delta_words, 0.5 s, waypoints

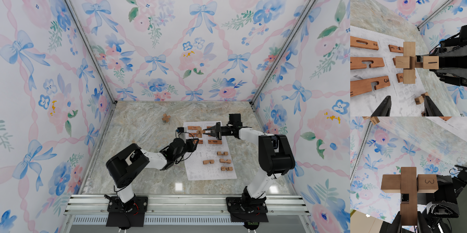R 182 728 476, -98 16 6, 2 46 -89, 18. L 120 758 436, 70 27 65, 61 -71 -36, 41. Camera 879, 0 78 63, 100 -1 0

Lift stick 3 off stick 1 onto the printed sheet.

R right 0 tipaway 0 close 14 L right 29 down 7 away 30 ccw 1 tipleft 3
